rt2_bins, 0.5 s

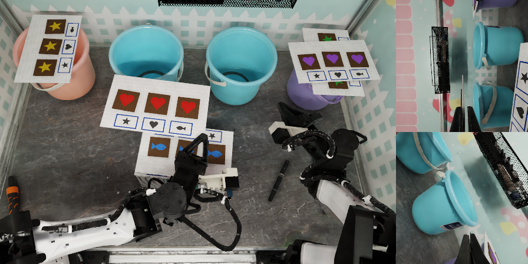R 388 -263 204, 84 55 -2, 27 -38 89, 0. L 269 -42 247, 93 -38 0, 0 0 -100, 2. Camera 3 -1 873, 42 -4 -91, -1 -100 5

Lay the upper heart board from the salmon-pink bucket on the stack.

0 139 109 134 98 111 101 255 86 98 107 129 129 118 255
